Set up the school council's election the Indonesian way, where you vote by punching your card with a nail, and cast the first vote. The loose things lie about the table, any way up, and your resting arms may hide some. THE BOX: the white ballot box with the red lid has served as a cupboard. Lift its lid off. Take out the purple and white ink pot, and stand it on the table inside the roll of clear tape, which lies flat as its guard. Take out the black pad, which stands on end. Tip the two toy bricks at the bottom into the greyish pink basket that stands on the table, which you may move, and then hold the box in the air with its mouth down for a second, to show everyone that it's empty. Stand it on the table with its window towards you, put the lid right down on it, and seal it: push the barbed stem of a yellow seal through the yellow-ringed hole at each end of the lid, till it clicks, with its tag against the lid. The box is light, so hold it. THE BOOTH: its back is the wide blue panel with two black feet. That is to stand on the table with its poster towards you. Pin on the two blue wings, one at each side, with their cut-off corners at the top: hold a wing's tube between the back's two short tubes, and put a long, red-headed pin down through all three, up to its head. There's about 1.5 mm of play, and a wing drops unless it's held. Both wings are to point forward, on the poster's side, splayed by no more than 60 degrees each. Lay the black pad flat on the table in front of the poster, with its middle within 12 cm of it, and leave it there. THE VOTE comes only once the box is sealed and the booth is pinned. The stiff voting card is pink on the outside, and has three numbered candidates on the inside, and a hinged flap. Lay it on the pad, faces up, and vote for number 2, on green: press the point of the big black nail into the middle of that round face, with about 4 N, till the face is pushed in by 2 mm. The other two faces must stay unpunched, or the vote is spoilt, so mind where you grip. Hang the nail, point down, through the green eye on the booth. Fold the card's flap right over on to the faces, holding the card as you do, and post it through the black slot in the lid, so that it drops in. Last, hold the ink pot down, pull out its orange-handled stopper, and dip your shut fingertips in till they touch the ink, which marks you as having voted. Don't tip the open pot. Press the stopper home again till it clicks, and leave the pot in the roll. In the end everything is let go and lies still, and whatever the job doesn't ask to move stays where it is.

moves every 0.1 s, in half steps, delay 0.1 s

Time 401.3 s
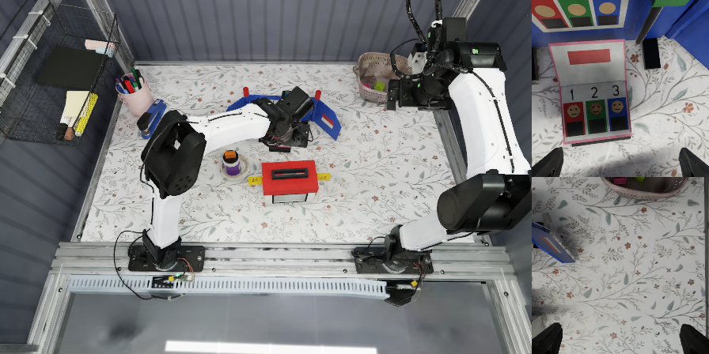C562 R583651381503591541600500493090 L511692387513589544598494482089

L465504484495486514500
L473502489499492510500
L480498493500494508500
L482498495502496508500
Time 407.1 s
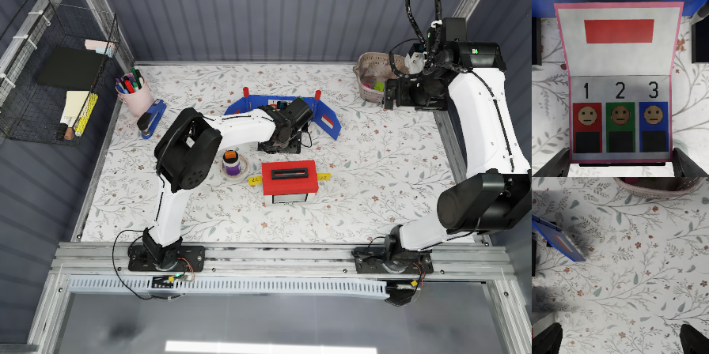C562 R579651381493591540599510495090 L507704389503590542599501490077

R382552468456498586500 L498424498
R378534464453500593460 L500418500
R376516460451504595460 L500422500
R384496462449508597460 L502402502506504496490
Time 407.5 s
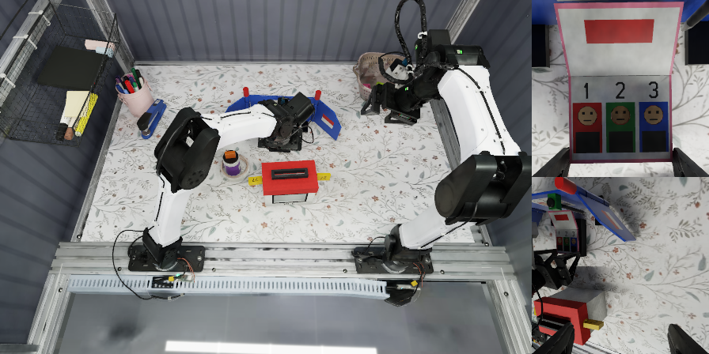C562 R563658378458588523589545492061 L507700389502591541599503489077

R390482462447510597460 L508376506512508493490
R404468467445510595460 L516324509521514487490
R417460474445512591479 L518290509529518484490
R437460481454512574500 L510274499533520486490
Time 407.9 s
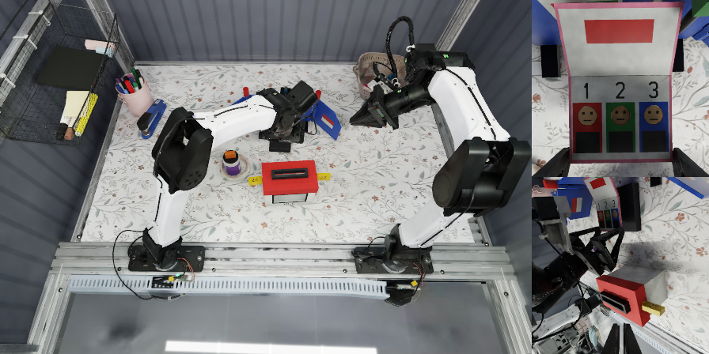C562 R549657375425566508563574476001 L509688390504590543599502486077

R455462486461510560500 L506266498537520484490
R473470489472508541500 L502246496545520478490
R484482493479504527500 L497230490551520475490
R492492492483504517500 L489222481555520473490
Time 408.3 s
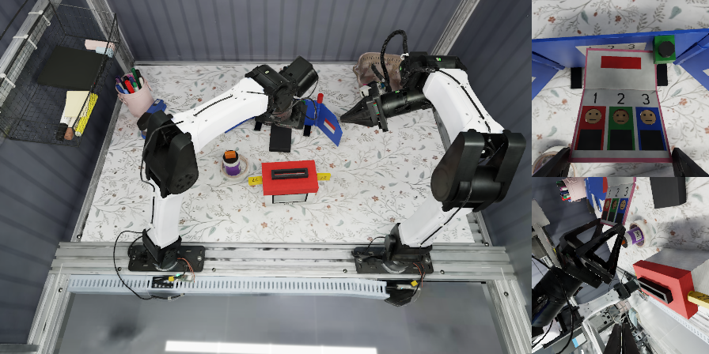C562 R543652374412547503542583464000 L508668389508588546597504476077

R496496492485502513500 L481222473557518473490
R498500494487502511500 L464232464557516473490
R498500494486502509500 L448252455553514477490
R498502494488502509500 L429304440544516494490
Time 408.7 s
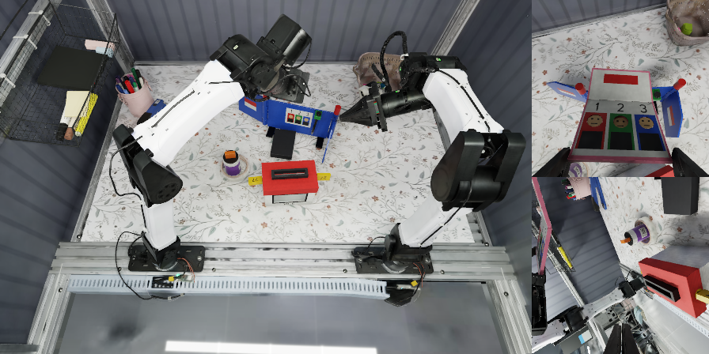C562 R542651373410544503540584462000 L507633386525573564594498466077

R498502494488502509500 L427342434538518504490
R498502494488502509500 L434374433537528520490
R498502494488502509500 L443386435540534530490
R498502494488502509500 L457404440545546548490
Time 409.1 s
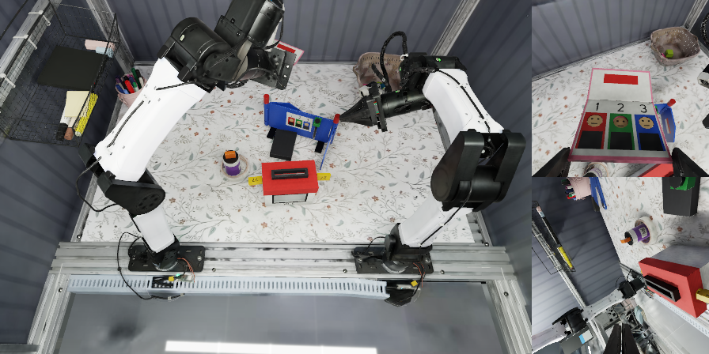C562 R542651373410544503540584462000 L499611379532562572589506455077

R498502494488502509500 L467424446549554562490
R498502494488502509500 L479446451552564577490
R498502494488502509500 L486458455557570587490
R500502496490502507500 L492458456559574591490
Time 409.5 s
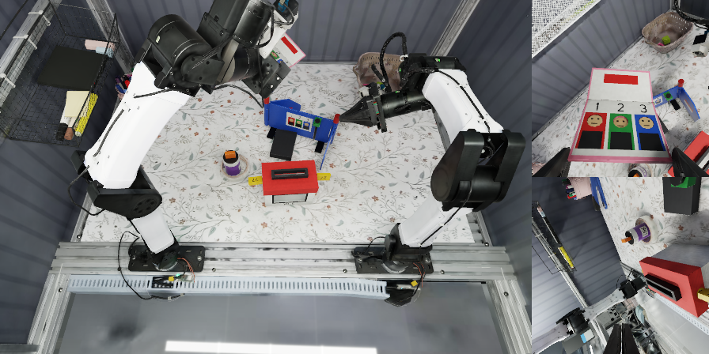C562 R542651373410543502539584461000 L498605372535558574565541437077

R500500498492500504500 L492456458563576593490
L494458460563574591490
L494462464563574589490
L503482476556568583490
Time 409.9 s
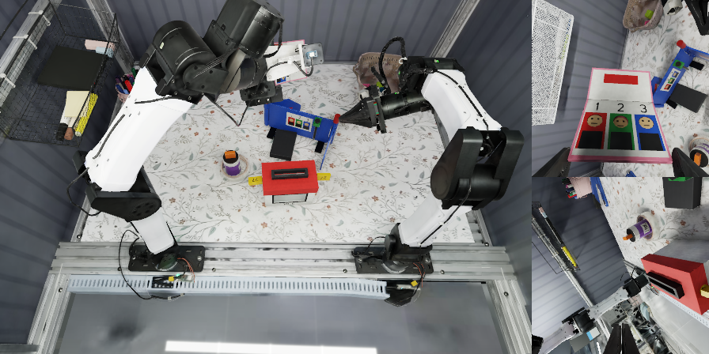C562 R542652373409541501537583457000 L501604367537558573509576436077

R500496500 L513500487550562578490
L530522504539550564490
L545534516533542550490
R502496502 L555560527522532539490
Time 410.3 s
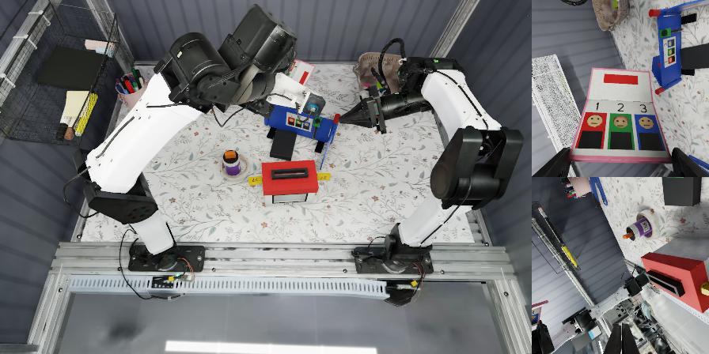C562 R542652372409541501536582456000 L504612366535561571456577454077

R502496502 L564580537516526529490
R500496502 L560594537511520521490
R500496502 L556600537509516518490
R500496502 L543570528508514508490
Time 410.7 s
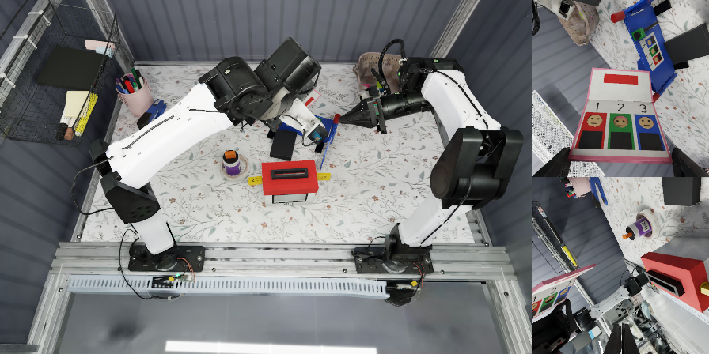C562 R542652372409541500536582456000 L511632370529568567433564464077

R500496502 L535538524508510500490
R500496502 L525498517510506491490
R500496502 L519478511507504488490
R500496502 L512474505505502488490
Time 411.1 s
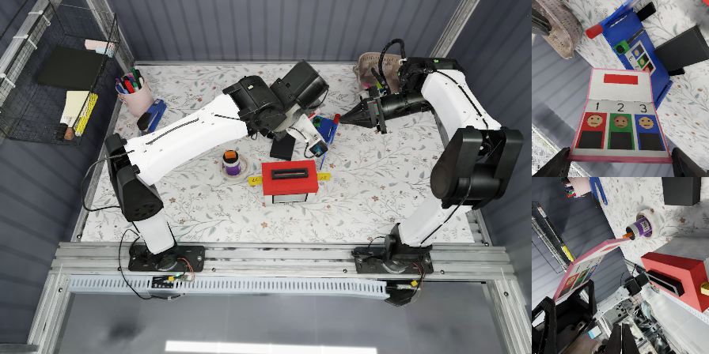C562 R542652372409541500536582456000 L514643373527570566426559468077

R500496502 L508476504505500488490
R500496502 L506478504503500490490
R500496502 L506478502503500490490
L506478502503500490490
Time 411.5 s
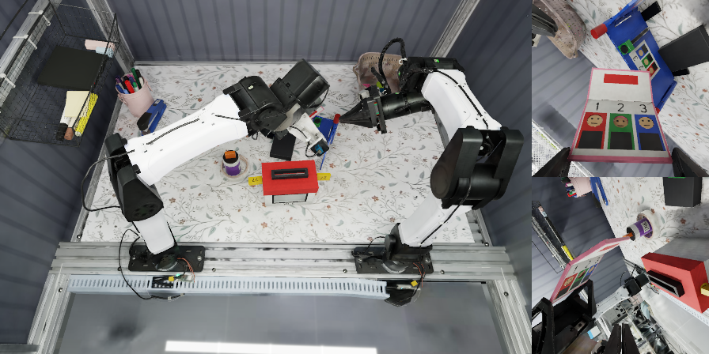C562 R542652372409541501537583457000 L515643373528569567427560469077

L506478502503500490490
L506478502503500490490
L504478502503500490490
L504478502503500490490
L504480500504500492490
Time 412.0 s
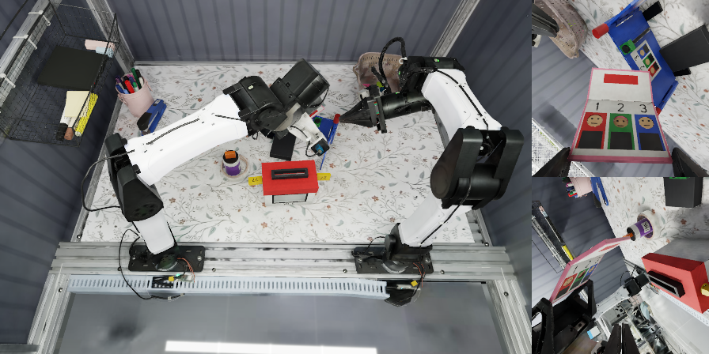C562 R542651373409541501537583457000 L515642373528568567427561469077

L502482500502500492490
L500482500502500492490
L502482498502500492490
L500482500502500494490
L500482500502500494490
L500482498502500494490
L500482498502500494490
L500482500502500494490
L500482500502500494490
L500482498502500494490
L500482498504498494490
L500482498504498492490
L502482498502500492490
R494504500500502500500 L502482498502500492490
R490506503500504500500 L502480498502500492490
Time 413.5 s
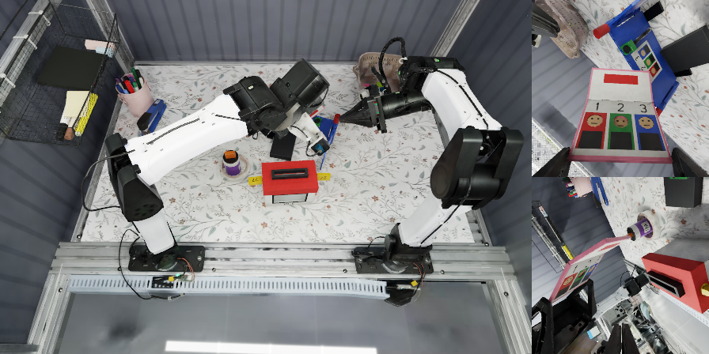C562 R542651373409541501537583457000 L516643374529568567427561469077

R476514503498508502500 L502480498502500492490
R464520502496512502500 L502480498502500492490
R454514492498510502500 L500480498504500492490
R452502494500508502500 L500480498504498492490
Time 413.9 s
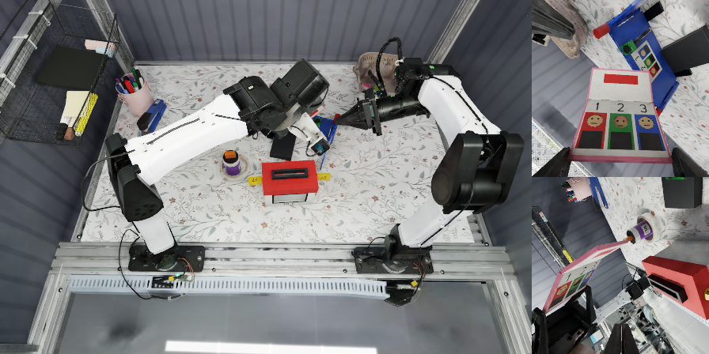C562 R539654372409540503535582454000 L516643374529568567427561469077

R461488488502508502500 L500480498504498492490
R471480479502506500500 L500476498502500492490
R477474475502506500500 L502478498502500492490
R477470475 L502478498502500492490
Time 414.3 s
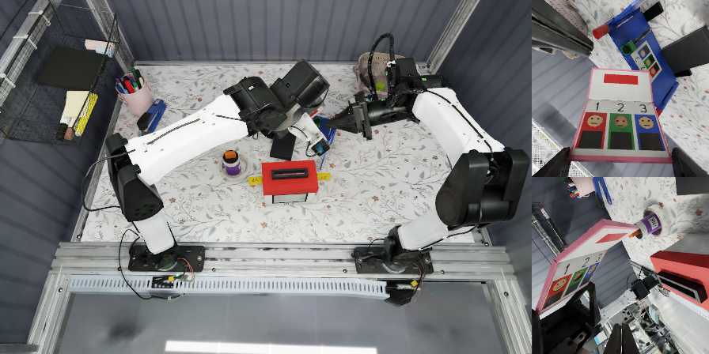C562 R533651369408539504532582454000 L516643374529568567427561469077

R473474483 L500476498502500492490
R470476494498504496500 L500476498504500492490
R467476514500506494500 L500476498504498492490
R465472528502506494500 L500476498504498492490
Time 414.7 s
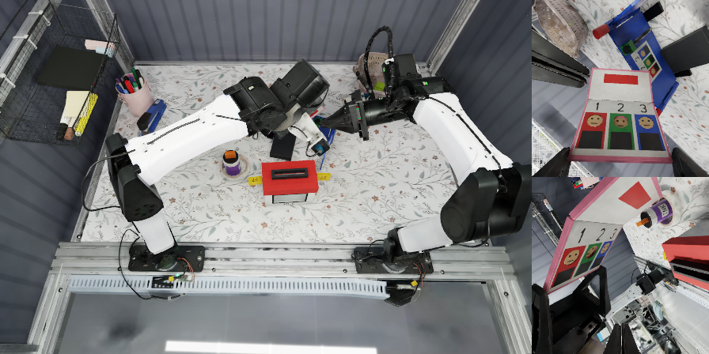C562 R528646365407538503532582453000 L516643374529568567427561469077

R470472540506506496500 L500476498502500492490
R476486545504506496500 L502478498502500492490
R486506547502508496500 L502478498502500492490
R492514544504506496500 L500476498504500492490
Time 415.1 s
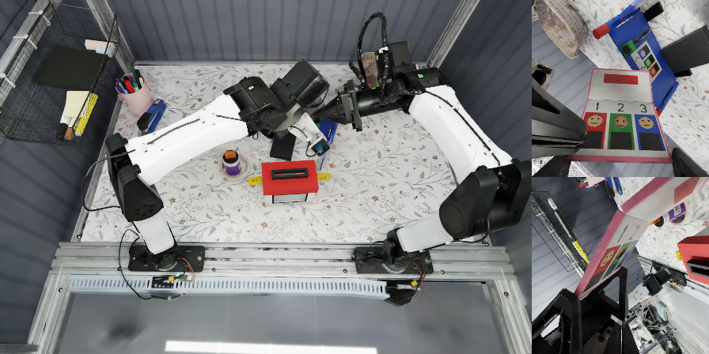C562 R524641368407538503532582453000 L516643374529568567427561469077

R496516540506506496500 L500476498504500492490
R498514540508504496500 L500476498504500492490
R500510534508504496500 L502478498502500492490
R499506528508504496500 L502478498502500492490
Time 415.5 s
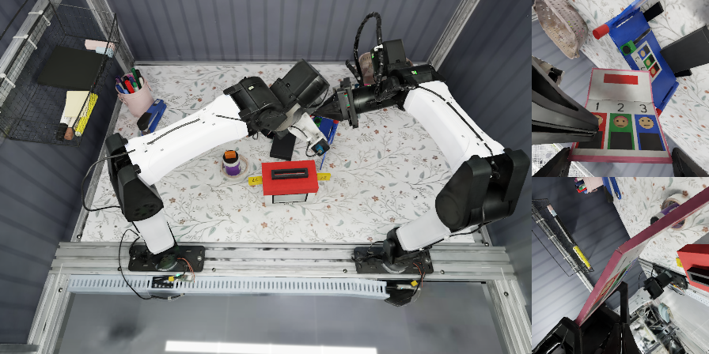C562 R523643372408538503532581451000 L516643374529568567427561469077

R501504520510504495500 L500478498502500492490
R501502516510504495500 L500478498504498492490
R503500512510504495500 L500476498504498492490
R504498504510504495500 L500476498504498492490
R508492492510504495500 L500478498502500492490
R511486479510504495500 L500478498502500492490
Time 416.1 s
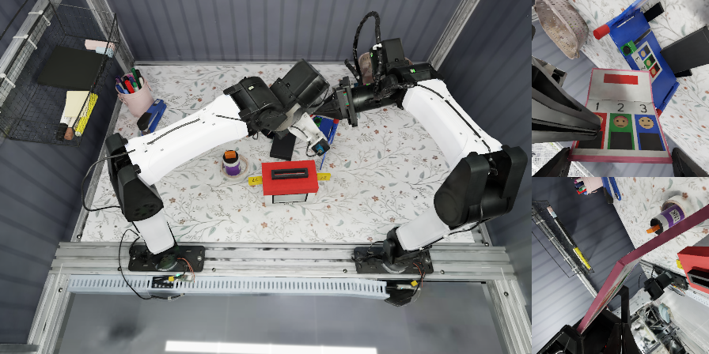C562 R523643373408538503532581450000 L516643374529568567427561469077

R526482469508504496500 L500478498502500492490
R540486466506502496500 L500478498504498492490
R537500476504502496500 L500478498504498494490
R537502480 L500478498502498494490
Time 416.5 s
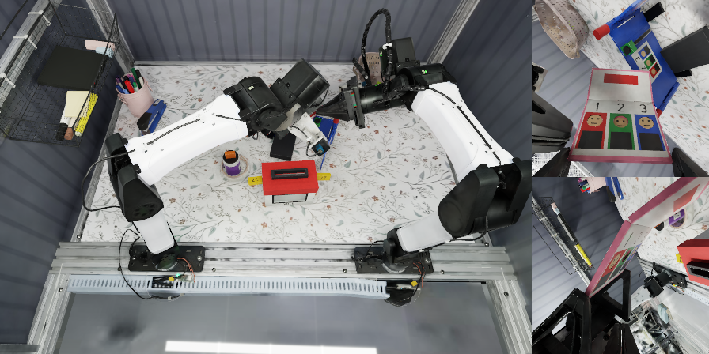C562 R527640369408539505532582452000 L516643374529568567427561469077

R531494480 L500478498502500494490
R533490482506498500500 L500478498502500494490
R529486484508498500500 L500480498502500494490
R521488485506498500500 L500480498502498494490
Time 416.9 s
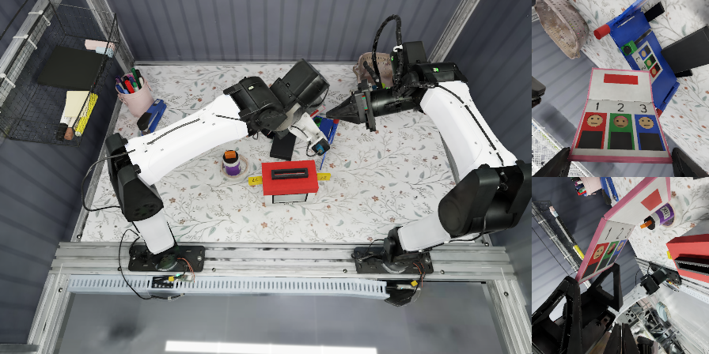C562 R532640367408540506532581451000 L516643374529568567427561469077

R515492487506498500500 L500478498502498494490
R515492489506498500500 L500478498502498494490
R516492491506498500500 L500480498502500494490
R518490493506498500500 L500480498502500494490
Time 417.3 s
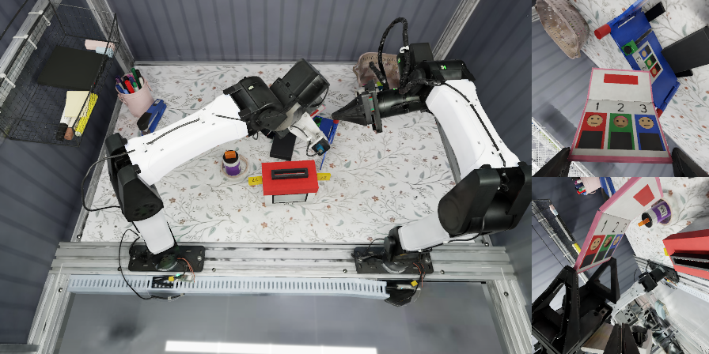C562 R535639365409540506532581451000 L516642374529568567427562469077

R514492493 L500482498502500494490
R510498495 L498480498502498494490
R504502500 L498480498502498494490
R502502502 L498480498502498494490
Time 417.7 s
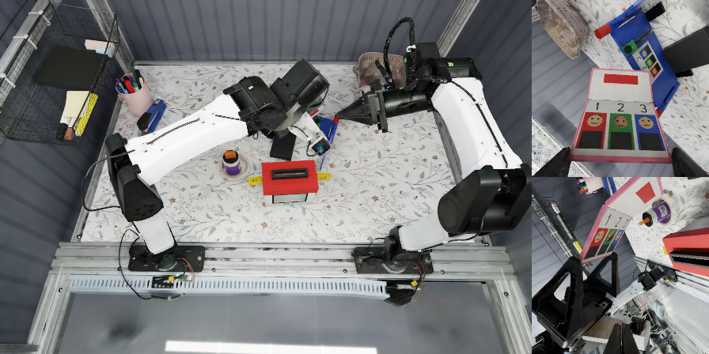C562 R537638364409540506533582453000 L516642374529568567427562469077

R502502504 L500480498502500494490
R502502504 L500482498502500494490
R500502506 L500482498502500494490
R500502506 L498480498502498494490
